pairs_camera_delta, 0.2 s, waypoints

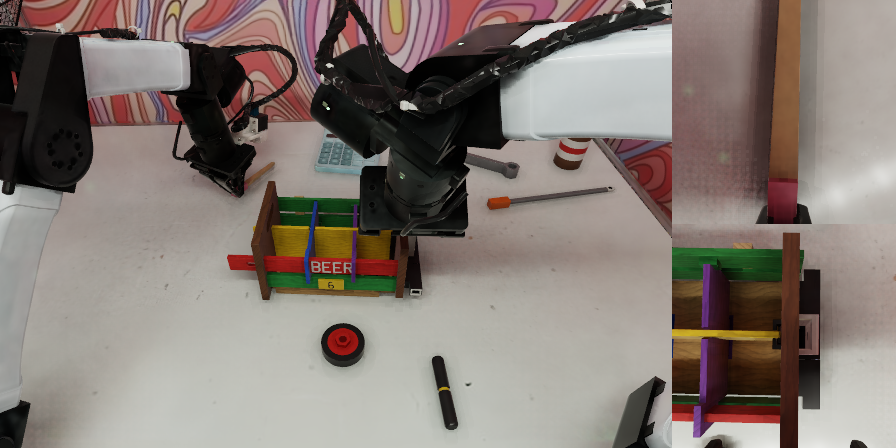R 80 0 510, 6 31 95, 100 2 -7, 55. L -177 -62 771, 12 61 78, 87 32 -38, 11. Camera 495, -3 -74 -68

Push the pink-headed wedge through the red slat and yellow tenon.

R: position x=+0 y=+0 z=+0 rotation rx=+0.5 ry=+0.1 rz=+0.6 grip=+1 | L: position x=+5 y=-43 z=-39 rotation rx=+1.1 ry=+0.2 rz=-0.3 grip=-11
